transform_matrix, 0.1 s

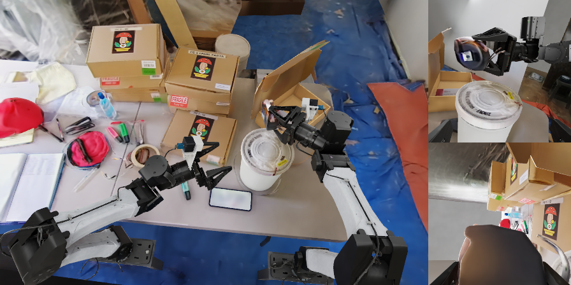R 386 -153 306, 58 81 -13, 4 -18 -98, 74. L 243 -5 286, 46 -89 8, -88 -43 21, 94. Camera -81 -5 916, 50 3 -86, 9 -100 2
right matrix: 0.816 0.035 0.577 0.386 -0.562 -0.180 0.807 -0.153 0.132 -0.983 -0.127 0.306; gripper: 0.074
left matrix: 0.151 -0.877 0.456 0.243 0.162 -0.433 -0.887 -0.005 0.975 0.208 0.076 0.286; gripper: 0.094

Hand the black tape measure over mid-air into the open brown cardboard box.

right matrix: 0.734 0.044 0.678 0.426 -0.640 -0.291 0.711 -0.181 0.229 -0.956 -0.185 0.300; gripper: 0.061
left matrix: 0.192 -0.897 0.399 0.238 -0.019 -0.410 -0.912 -0.006 0.981 0.167 -0.096 0.250; gripper: 0.095
